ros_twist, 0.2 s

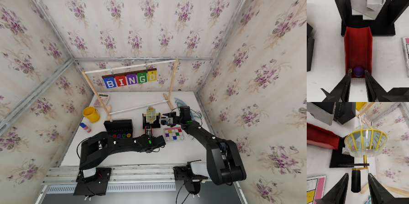R 338 -151 137, 49 71 -51, 69 4 72, 44. L 212 -35 32, 55 4 -84, 6 -100 -1, 31. Camera -56 -60 791, 64 -2 -77, -2 -100 1

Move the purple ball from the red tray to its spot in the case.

right_twist: {linear: {x: 0.000, y: 0.000, z: 0.000}, angular: {x: 0.00, y: 0.00, z: 0.00}}
right_gripper: {position: 0.045}
left_twist: {linear: {x: -0.002, y: -0.001, z: 0.000}, angular: {x: 0.00, y: 0.00, z: 0.00}}
left_gripper: {position: 0.030}
